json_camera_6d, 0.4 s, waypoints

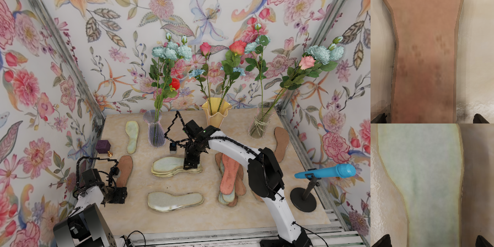R 4 181 906, -40 60 69, 8 -73 68, 77. L -314 327 864, 8 33 94, 99 3 -9, 78. Camera 883, -2 -65 -76
{"right": {"position": [0.004, 0.181, 0.906], "rotation": [-0.912, -0.329, -0.246, 0.079, -0.728, 0.681], "gripper": 0.077}, "left": {"position": [-0.314, 0.327, 0.864], "rotation": [0.063, -0.943, 0.328, 0.995, 0.034, -0.095], "gripper": 0.078}}

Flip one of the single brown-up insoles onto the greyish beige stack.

{"right": {"position": [0.027, 0.129, 0.838], "rotation": [-0.615, -0.776, -0.140, 0.408, -0.465, 0.786], "gripper": 0.077}, "left": {"position": [-0.315, 0.329, 0.869], "rotation": [0.079, -0.945, 0.318, 0.994, 0.051, -0.096], "gripper": 0.078}}
